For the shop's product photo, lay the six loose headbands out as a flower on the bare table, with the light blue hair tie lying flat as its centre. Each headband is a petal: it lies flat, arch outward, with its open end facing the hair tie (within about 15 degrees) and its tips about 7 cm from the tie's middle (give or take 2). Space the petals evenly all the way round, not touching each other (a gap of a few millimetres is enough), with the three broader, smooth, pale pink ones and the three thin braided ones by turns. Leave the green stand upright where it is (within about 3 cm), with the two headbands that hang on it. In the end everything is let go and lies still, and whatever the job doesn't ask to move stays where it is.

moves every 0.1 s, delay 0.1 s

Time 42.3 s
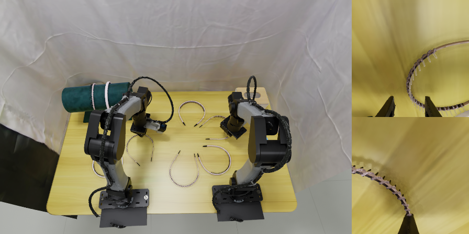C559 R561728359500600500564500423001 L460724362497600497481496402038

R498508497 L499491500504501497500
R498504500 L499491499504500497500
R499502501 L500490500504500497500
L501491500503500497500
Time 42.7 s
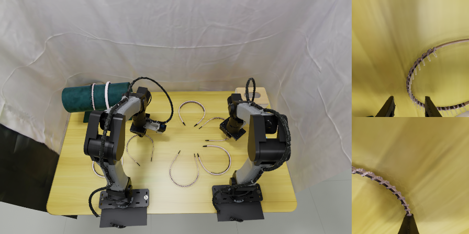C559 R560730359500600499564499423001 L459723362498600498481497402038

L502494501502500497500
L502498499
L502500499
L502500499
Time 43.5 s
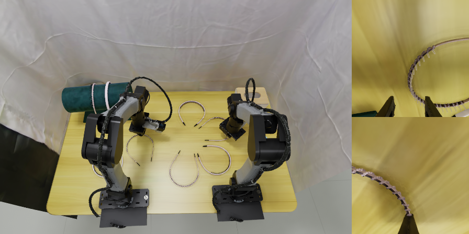C559 R560730359499600499564500423001 L460722362501600500480500402038

L500507499
L501514499
L501521500500501501500
L502525502
L502525504
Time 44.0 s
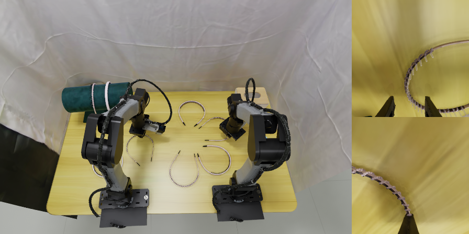C559 R560730359499600499564500423001 L459725361501600501480501402038

L501524503
R500499499500500499525 L501518503
R500499500500500499525 L501514503
R500493500500500499517 L501511502499501501496
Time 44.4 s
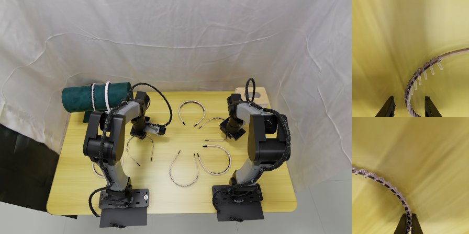C559 R560730359499600499564500423016 L459729362501600501480502402038

R500486500 L501511500
R501474501 L501510499498501501485
R501461505 L500510498498501501487
R507456508504501500500 L500509499498501501479
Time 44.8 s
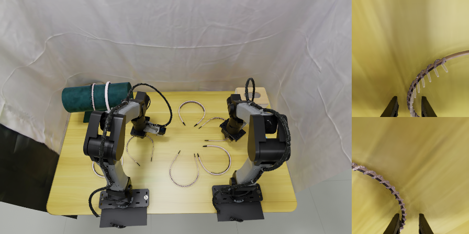C559 R560728357499600495564497423024 L460730362501600502480502402027

R513459506504501500500 L501509501499501501486
R527470500502502499514 L501508501499501501489
R539479498501502499514 L501508502
R537483500502501499507 L501508501
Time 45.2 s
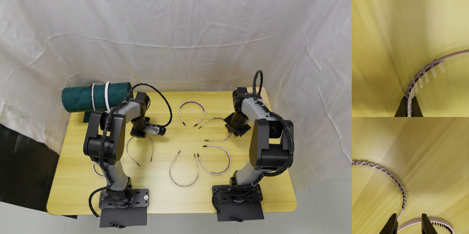C559 R565719358499600496561498421034 L459730362501600501480501402006

R538485502504500499514 L500507501499500501495
R540487504504499499514 L500507500499500501495
R542488505504498499508 L500507500
R546492505504499499514 L500502500
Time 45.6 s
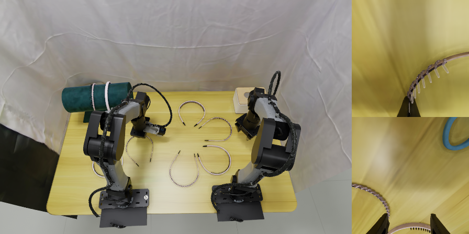C559 R577718356498600496556498418051 L459730362501600501480501402004

R545498505503498499513 L500497500
R542501504503498499507 L500494500
R530499507504497498500 L500493502
R526498509505496497514 L500487502
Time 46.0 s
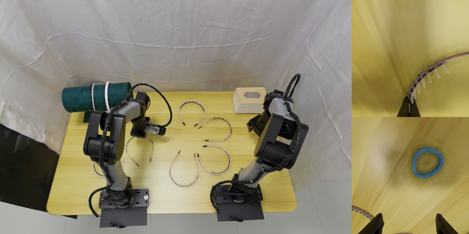C559 R589719354497600495553498415064 L459730362501600501480501402003

R525499510505497497514 L500481502
R526501510504498497507 L500477502
R526501509504499497500 L499477500
R522499510504498497500 L499479497
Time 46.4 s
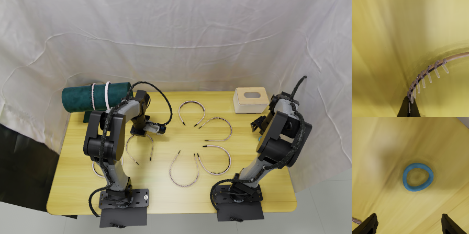C559 R594721354497600495553498415078 L460728363501600501480501402003

R518497510505498497500 L499478497
R516497510504498497500 L499477498
R515497510504498497500 L499474500
R515498509504498497500 L499474500
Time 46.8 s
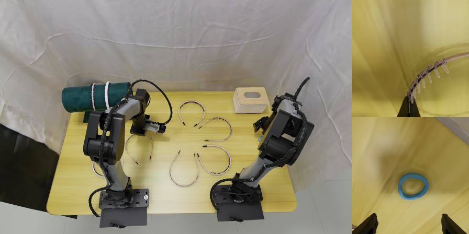C559 R597722354497600496553498416078 L460726362500600499480499402003

R515498509504499497500 L499474499
R514497509504499497500 L499477498
R512496509504499497500 L499480498
R511495509504499497500 L499483498
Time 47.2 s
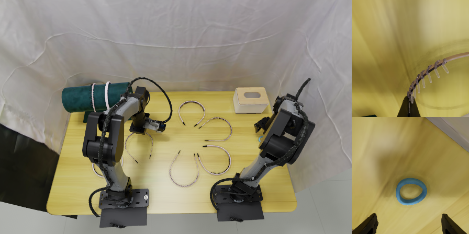C559 R599723354497600496553499415078 L460723363501600500480500402003

R510495508504499497500 L499484498
R510495508503499497500 L499484499
R510494508503499497500 L500486500
R509495507503499498500 L499491500
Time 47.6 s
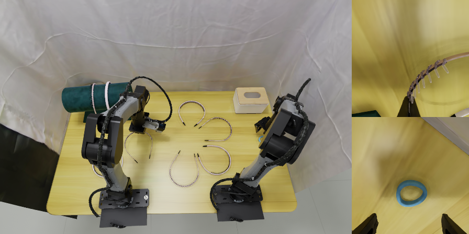C559 R600723355497600497554499416078 L460720362501600500480501402003

R506497504 L499497498
R502499501 L499501498
hold
hold
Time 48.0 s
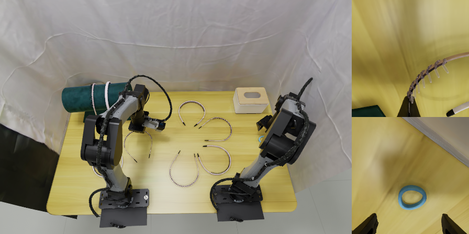C559 R601722356499600499554500416078 L459719362500600500480500402003

hold
hold
R500507499
R500514497
R500522496
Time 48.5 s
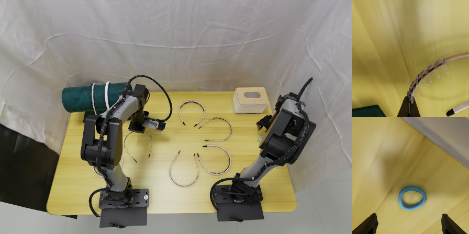C559 R602722357499600500554500416078 L459719362500600500480500402003

R498529493
R498527493
R499521496
R499514498 L506500504500498500497
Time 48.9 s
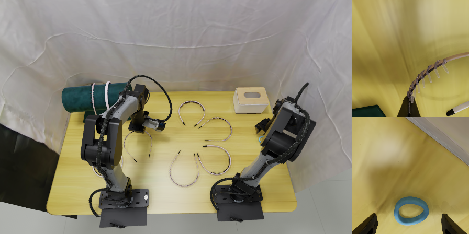C559 R602729356499600499554500416078 L459719362500600500480500402003

R499510497 L512499507500495500497
R497509495499500500493 L522498516500490500497
R496509493498500501493 L529498524499484500497
R496508492498500501495 L526500522498484500497
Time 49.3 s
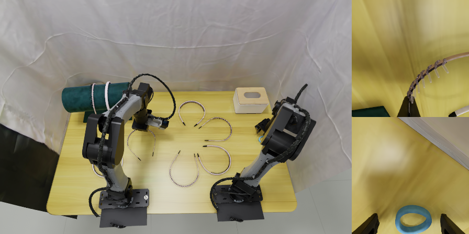C559 R602730357500600501555501416073 L464718365500600502483502401003

R496508493498500501486 L523502523497481500497
R496507492498500501486 L520502525497479500497
R496507492498500502493 L519502526497479500497
R495507493498500502488 L516504530497478500497
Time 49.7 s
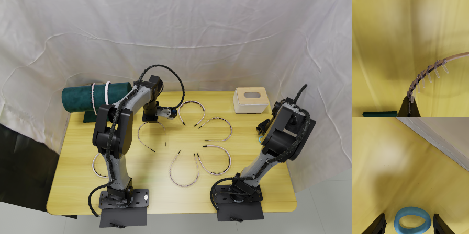C559 R603731357501600501555501416058 L473717375501600503498503400003

R495506493498500502488 L513505532496478500497
R494504493498501502494 L509506530496480501497
R495504493498501502492 L505512530496481501497
R495503493498501502492 L501517528495481501497
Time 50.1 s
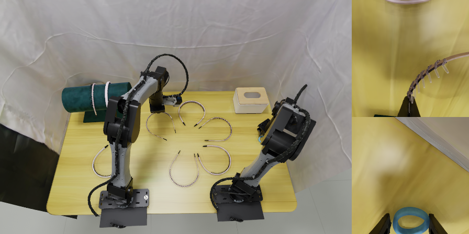C559 R603731357501600501555501416045 L478717388501600504516504401003

R495503493498501502490 L498524524495484501497
R495502494498501502494 L497528517496487501497
R495497494498501502494 L493527506496491501497
R495491494498501502495 L493523504498493500497
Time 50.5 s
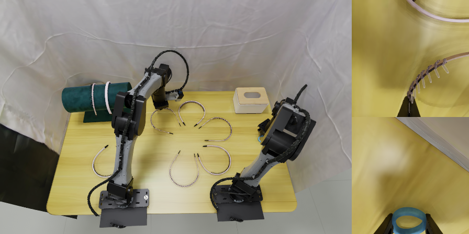C559 R603731357501600501555501416039 L480723395500600502528502404003

R495484494498501502505 L495518505499495500497
R495478494498501502500 L495517503499496500497
R498474498 L495517501498497500497
R500472501 L495517500498497500497
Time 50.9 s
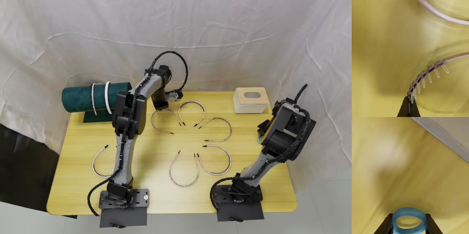C559 R601729355498600498555499416039 L480725396500600503531502405003

R500474502 L494516499497497500497
R500477501 L494516499497497500497
R500478501 L494515499497498500497
R500478502 L495515499497498500497
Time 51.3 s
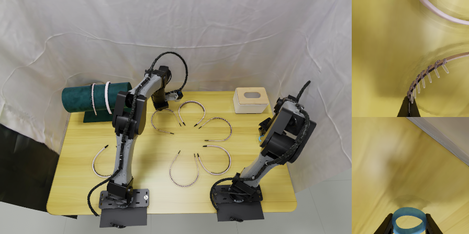C559 R601725355498600497555499416039 L480726396500600503531503405003

R501477502 L495515498497498501497
R501480503 L495515498497498501497
R501483503 L495513498497498500497
R501486502 L497507499
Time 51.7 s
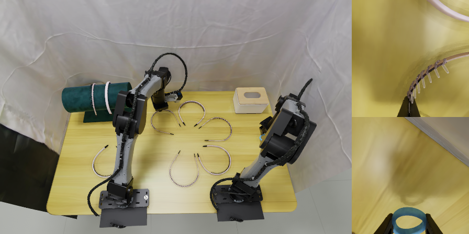C559 R601722355498600497555499416039 L479728396500600501532501405003

R501487502
R501487503503501499500
R501488503503501499500
R501492503
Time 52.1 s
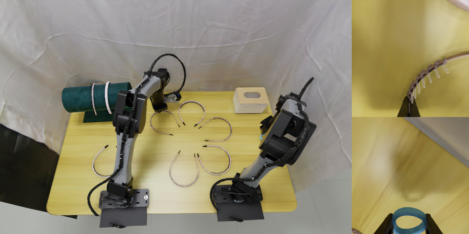C559 R601720355499600498555499416039 L478730396500600500533500406003

R500497501
hold
hold
hold
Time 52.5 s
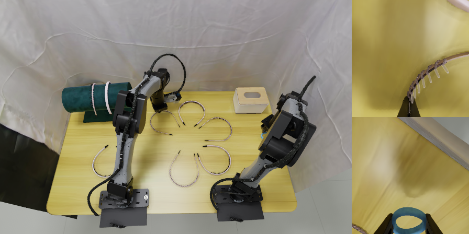C559 R602719355499600499555500416039 L478730396500600500533500406003

hold
L501499500500500500522
L501498500500500500522
L500492500500500500517
L500486501
L500474501
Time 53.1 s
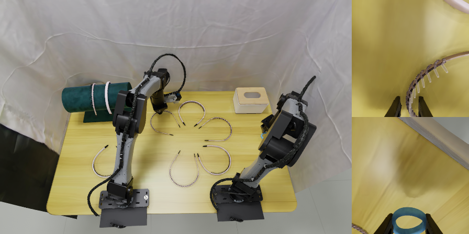C559 R602719355499600499554500416039 L478730395500600500533500406024

L501462501
L499461493501498500500
L498462484500495501500
R495500500500498500500 L495469469500490501500
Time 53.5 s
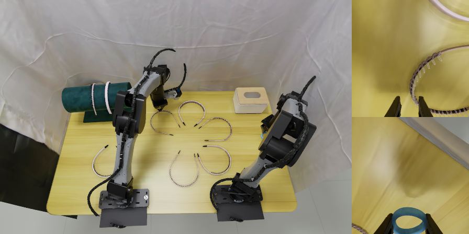C559 R602719355499600499554500416039 L478723396500600500534500406024

R489499501500496500500 L492474459500485501500
R487499500500495500500 L493481461501485501500
R474499500500491500500 L495485466503483500500
R462498499500487500500 L495489468505482500500
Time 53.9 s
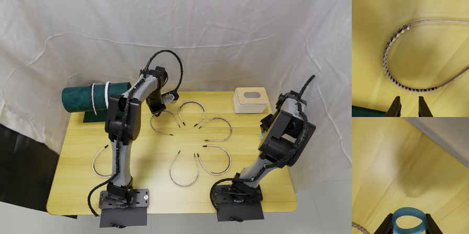C559 R600718356499600499556500417039 L476717384499600496546497411024

R458499498499486500500 L493491468504482500500
R456499498499486500500 L492490470505481499505
R456501496499486500500 L492490474506481499505
R453502494498485500500 L490492471505480499500
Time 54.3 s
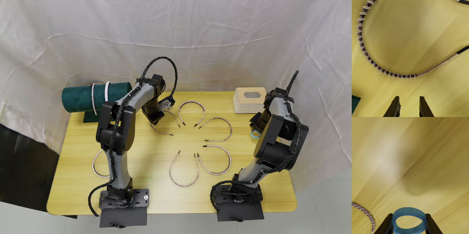C559 R588717358500600500568500427039 L473717372499600496561498421027

R452502494498485500500 L489493472505480500500
R453502495498485500500 L487493472505480500500
R453502493498485500500 L486494473504480500500
R453503492498486500500 L483494474504480500500
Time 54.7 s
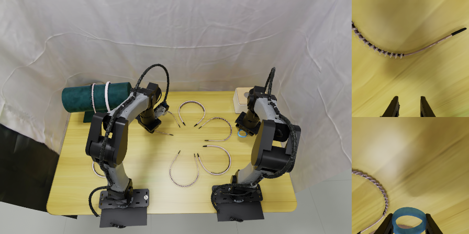C559 R573717359500600501580500440039 L469716360499600497574499433028

R454503492498486500500 L482494475504480500500
R455503492498486500500 L479495475504479500500
R456503492498486500500 L478496475504479500505
R456503493498486500500 L477496476503480500505
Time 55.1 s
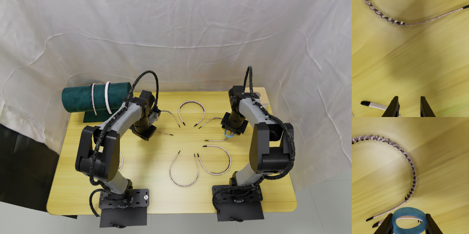C559 R558717359500600501589500455039 L464715351499600498586499449029

R456503494498486499500 L476497476503480500500
R456503497498486499500 L475497477502480501500
R455503499498486499500 L473498476501481501500
R456503499498486499500 L472498475501481501500
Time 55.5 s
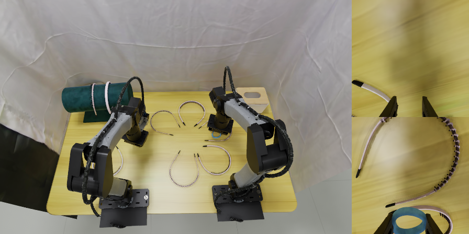C559 R543717359500600501596501471039 L456715344500600500594500467032

R456505499498485499500 L470499474500481501500
R457507498498485499500 L469499473499482501500
R458509498498486499500 L470499475499483501500
R461512498498487499500 L467499474499482501505
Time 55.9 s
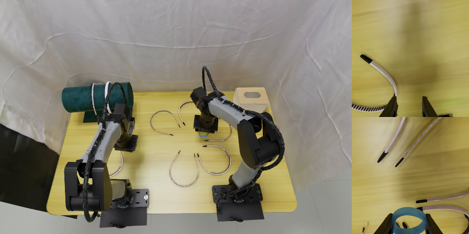C559 R528717359500600500599500488039 L447714337500600501599500488032

R463514500499487499500 L464499473499482501505
R471514500500490499500 L468499477499485501500
R479516500500492499500 L468500478498487501500
R485518500500494500500 L466501479498487501500
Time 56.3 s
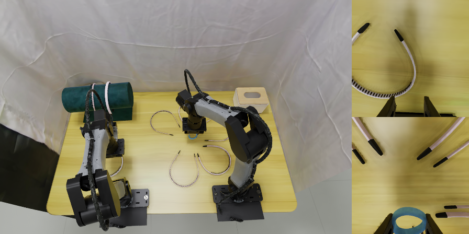C559 R517721359500600499600500500039 L435714331500600502599500512036

R489519501500495500500 L467501480499488501500
R492518500500496500500 L466505482499489501500
R495517498500497499500 L467509484499490501500
R497517496499497499500 L467511487499491501500
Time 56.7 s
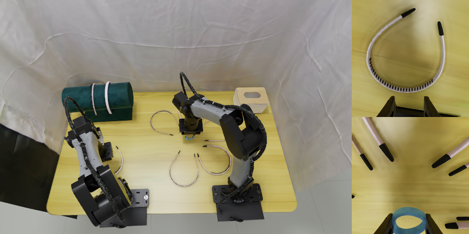C559 R514724360499600500600501502039 L424714325500600501595500532036

R500516494498497498500 L476509492500495502500
R502516492498497498500 L478508496500497502505
R502515492498497498500 L480508496500497503505
R502514491498497498500 L480508496500497502500
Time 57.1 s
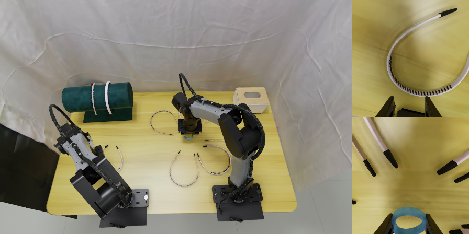C559 R513726361498600501600502502039 L416717322501600500591499542039

R502513492498497498500 L481506497501497503500
R502513492497497497500 L484505498501498503500
R502512491497497497500 L487504498
R502512491497497497500 L489504499500500502500
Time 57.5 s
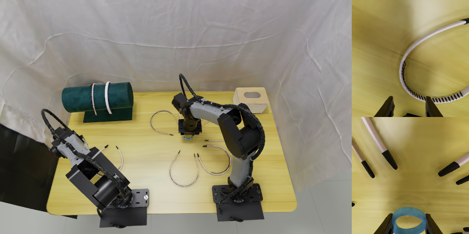C559 R513727361498600501600502502039 L411719321501600500588499547040

R502511492498497498500 L489505498500500502500
R502510492498497498500 L489505498500499502500
R502510493498498498500 L489504498
R502507495498498498500 L491503499
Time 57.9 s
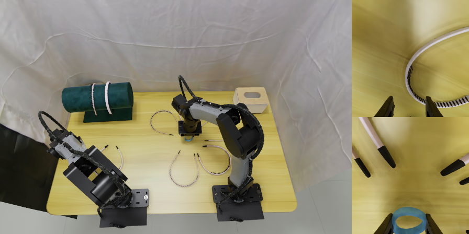C559 R513729360499600500600501503039 L409721321501600500587499549040

R501503498 L494502499
L496501499
L496500499
L497500498
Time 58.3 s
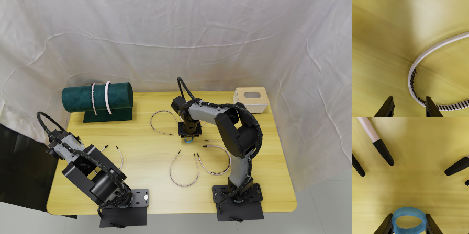C559 R513730359500600499600500505039 L408721321501600500587499549040

L497500498
L497500498
L498500498
L499500498
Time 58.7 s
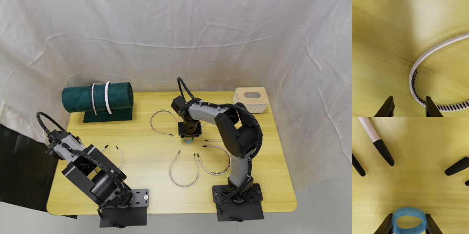C559 R513730359500600499600500505039 L408721321500600501587499549040

hold
hold
R501500500500500500529 L500507500499502501500
R501499500500500500529 L500514502500504501500
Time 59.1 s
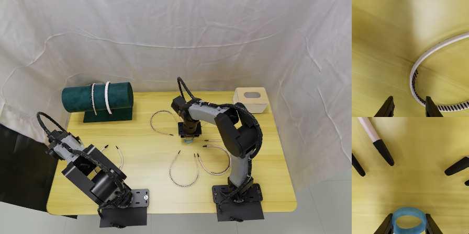C559 R513730359500600499600500505044 L408722321500600501588500548040

R501493500500500500517 L500521503500505500500
R501486500 L499525504500505500500
R500474501 L498521505500503501500
R498462503 L497515506
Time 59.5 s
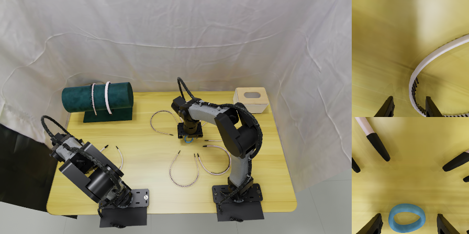C559 R514730358502600496600498505067 L408728320501600499589499546040

R503457505503500502500 L496507506
R510457503504500502500 L497503505
R525466499503501502500 L500502503500501500494
R537474498 L500502503500501500494
